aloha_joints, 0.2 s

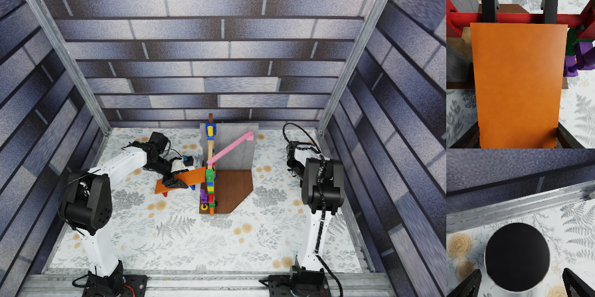R joints -5 124 89 -65 45 104, 357 -456 49, -19 -69 -70, -96 26 0, 90. L joints -15 110 83 -50 39 70, 361 95 102, 0 -65 -76, -100 1 -1, 66. Camera -122 -53 875, 64 0 -77, 0 -100 0
[-0.268, 1.919, 1.449, -0.865, 0.680, 1.229, 0.70, -0.090, 2.156, 1.549, -1.131, 0.784, 1.822, 0.95]

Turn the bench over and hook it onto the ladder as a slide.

[-0.273, 1.917, 1.441, -0.848, 0.674, 1.223, 0.28, -0.090, 2.156, 1.549, -1.131, 0.784, 1.822, 0.95]
